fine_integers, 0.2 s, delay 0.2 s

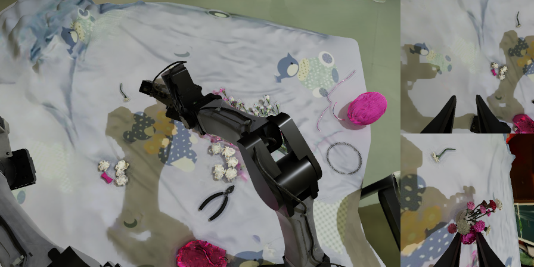R 487 53 63, 67 17 -73, 72 -42 56, 26. L 239 383 202, 34 9 -94, 25 -97 0, 36. Camera -27 33 886, 43 -3 -90, -8 -100 0
48656,5275,6309,22308,15300,10145,2633,23909,38334,20200,-30250,-3816,-5534,3639

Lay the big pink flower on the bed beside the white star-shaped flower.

48507,5200,9079,22304,15322,10063,2294,23908,38327,20225,-30240,-3814,-5547,3678
